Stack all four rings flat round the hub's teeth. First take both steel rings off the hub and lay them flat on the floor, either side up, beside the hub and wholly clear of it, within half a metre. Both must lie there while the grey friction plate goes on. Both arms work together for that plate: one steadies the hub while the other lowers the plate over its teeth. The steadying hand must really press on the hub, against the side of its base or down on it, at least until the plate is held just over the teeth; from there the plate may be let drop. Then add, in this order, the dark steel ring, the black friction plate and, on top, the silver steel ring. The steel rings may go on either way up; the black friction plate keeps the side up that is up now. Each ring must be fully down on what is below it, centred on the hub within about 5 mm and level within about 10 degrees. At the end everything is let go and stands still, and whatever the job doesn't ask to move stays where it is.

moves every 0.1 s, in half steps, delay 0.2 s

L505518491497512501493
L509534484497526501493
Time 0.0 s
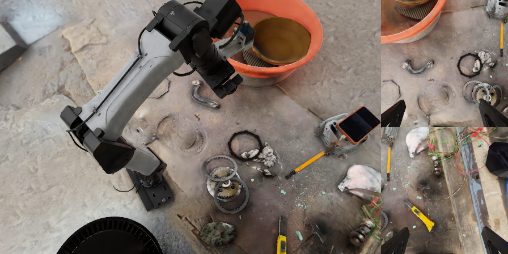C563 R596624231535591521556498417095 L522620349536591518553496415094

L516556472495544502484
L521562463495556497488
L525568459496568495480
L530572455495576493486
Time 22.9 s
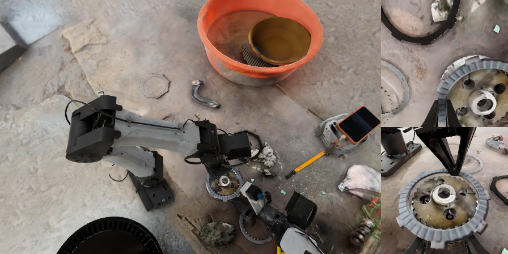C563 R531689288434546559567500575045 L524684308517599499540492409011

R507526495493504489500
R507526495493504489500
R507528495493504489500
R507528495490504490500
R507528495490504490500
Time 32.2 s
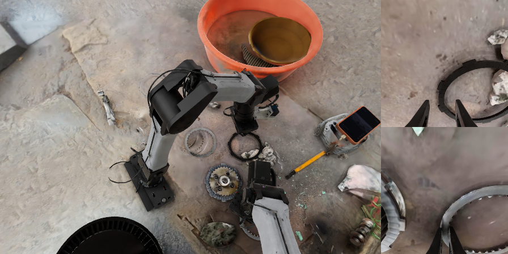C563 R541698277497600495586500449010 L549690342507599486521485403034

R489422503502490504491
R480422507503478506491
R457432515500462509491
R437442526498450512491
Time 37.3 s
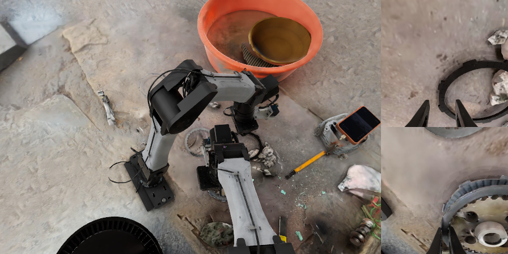C563 R511687295484598492597517518011 L549690342507599486521485403034

R501484498 L498532496
R501464498500500500507 L496530495
R501444498500500500505 L498526495
R514434487501510498500 L498518495497500498493
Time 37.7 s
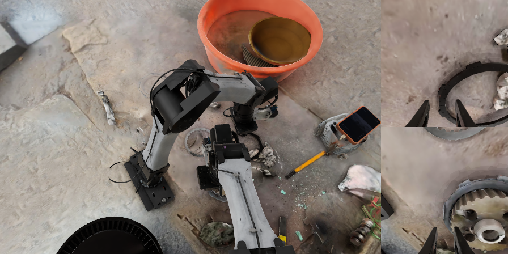C563 R511686295484598493597517518025 L548694342506599485521484404034

R527434472503518495500 L497516494497500498493
R553448438502530492500 L495514493496500500469
R575466416502538488500 L493512492496500500472
R598486397500546484500 L492510493496500500490
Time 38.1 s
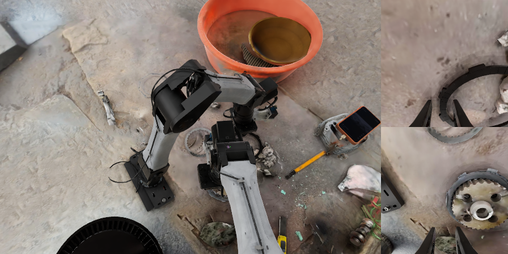C563 R512675293483599498598517514027 L549694343507599486521485403011

R604492398504550481500 L492508493496500500490
R606496402508550482500 L492496493496500500490
R607498404508550482500 L491484495
R603502411508548482500 L489458496
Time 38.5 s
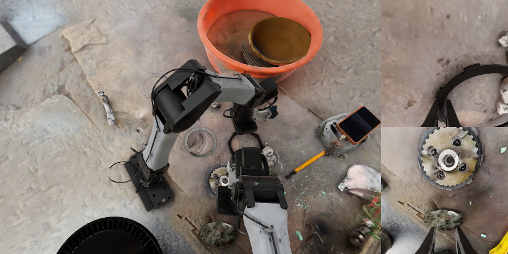C563 R527672274489599501599511490027 L549694343507599486521485403011

R600504414508546482500 L491432500
R585508427505538482500 L486418488501496498490
R575508437504532484500 L478414474505494498490
R556508458502522488500 L456424440510490506490
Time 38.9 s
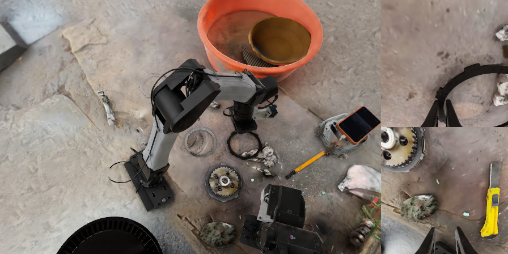C563 R543671258498600509593505465027 L548689343505599485522484404011

R545508470500514491500 L442440416515486511490
R528508486499506493500 L424460390516482516490
R518506496498500495500 L413470386517478519490
R512506500 L412480395520474518490
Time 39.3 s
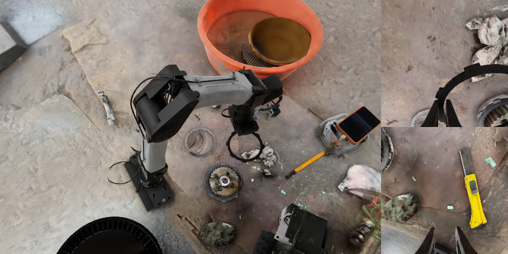C563 R550671252502599511589503454027 L542679332503600491525491404011

R511506501 L416486401521470516490
R512506502 L424498420519470515490
R512506502 L433504436518472513490
R511506501 L448510461516474509490
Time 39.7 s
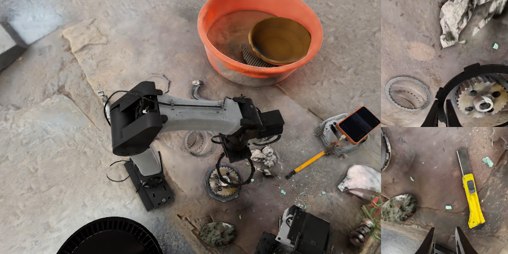C563 R550671252503599511589502454027 L532676313495600499531501405011

R507506499 L462514478512478507490
R503506499 L473510494510484503490
R501506498 L480504503506488501490
L484502505506494501490
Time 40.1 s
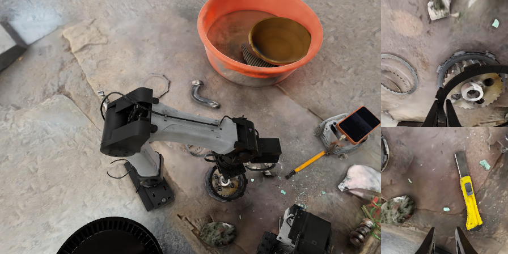C563 R551671253505599511589501455027 L527678307490599504539507408011

L486500504504496500490
L486500504
L486500504
L489500503
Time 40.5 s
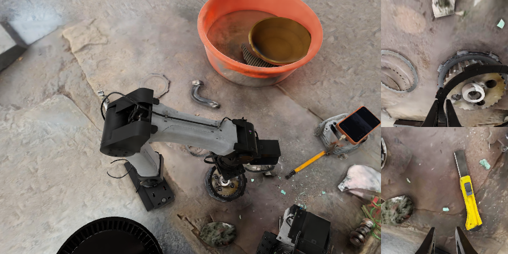C563 R551672253504599510589501455027 L526678307490599505541508409011

L493498501
L496498500
hold
hold
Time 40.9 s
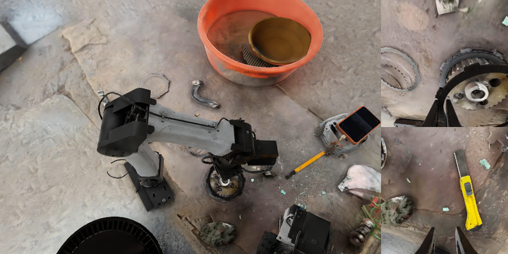C563 R551672253504599510589501455027 L525678308490599506541509409011

hold
L502512501504500500490
L506524501507502499490
L509534500505502498490
L513536501
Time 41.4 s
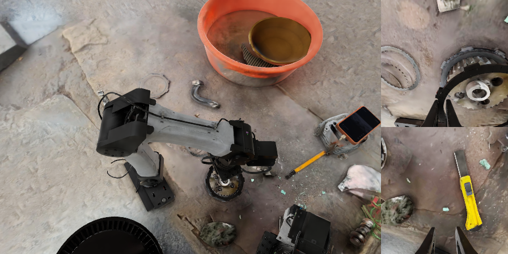C563 R551672253504599510589501455027 L524679308489599508541511409011

L514530503
L514524503
L513514505
L511510509
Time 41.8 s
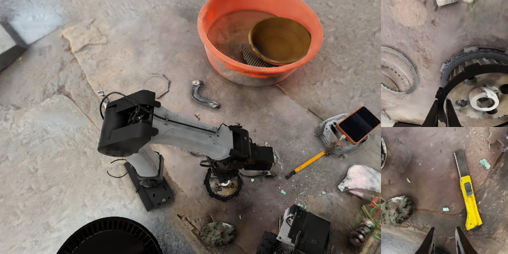C563 R551672253504599510589501455027 L524683308490599509540512409011

L508506509
L506506510
L506506510
L507504508
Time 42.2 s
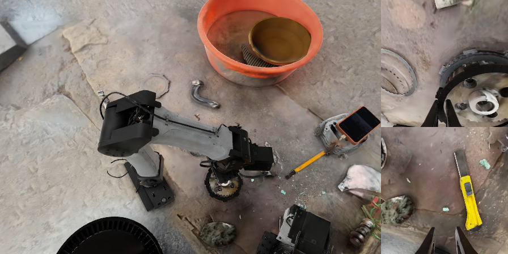C563 R551672253504599510589501455027 L524683308490599509540512409011

L508504507
L506504506
L506504506
L505504503
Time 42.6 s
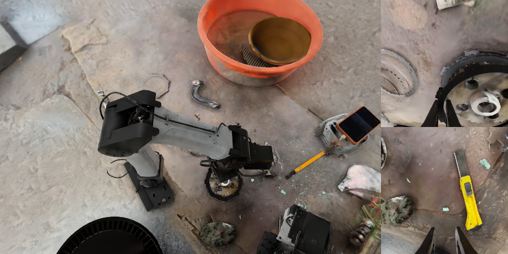C563 R551672253504599510589501455027 L524683308491599509541512409011

L503504502
hold
hold
hold
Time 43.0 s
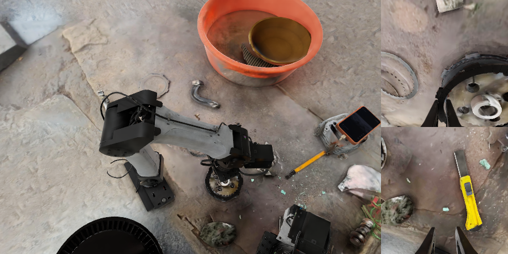C563 R551672253504599510589501455027 L525684309491599509540512409011

hold
L500500500500498500514
L500500500500498500511
L500500500500498500508
hold
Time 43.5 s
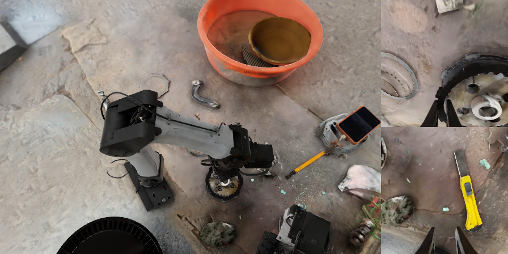C563 R551672253504599510589501455027 L525684309491599509540512409021

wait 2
L500492500
L500488500
L500464500501500498508
L500440500501500498508
L497440514498490496507
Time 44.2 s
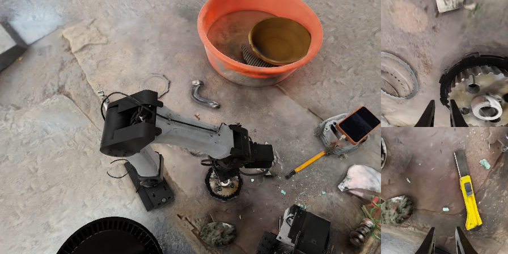C563 R551672253504599510589501455027 L525683309490599509540512409023

L486452529491480495500
L470488549486466497500
L467512555481460494500
L470532549477462492500
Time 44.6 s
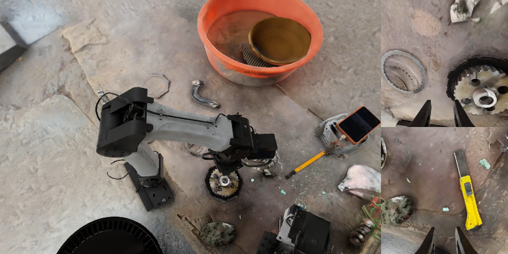C563 R551672253504599510589501455027 L524677315492599507551510414030

L479542541476466489500
L497538526481474485500
L508534514484482484500
L517538503488492489500
